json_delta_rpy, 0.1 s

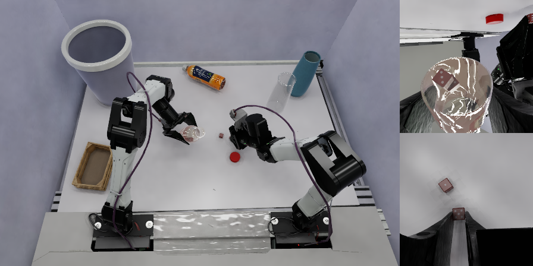R 333 -96 34, 63 51 -59, 62 -78 -1, 14. L 297 68 109, -51 -60 -62, 73 -68 6, 60. Camera -171 49 956, 50 -1 -87, -2 -100 0

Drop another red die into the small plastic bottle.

{"right": {"position": {"x": -7.1, "y": 7.3, "z": 17.5}, "rotation": {"roll": -1.6, "pitch": 1.9, "yaw": 0.5}, "grip": 0.00}, "left": {"grip": 0.65}}
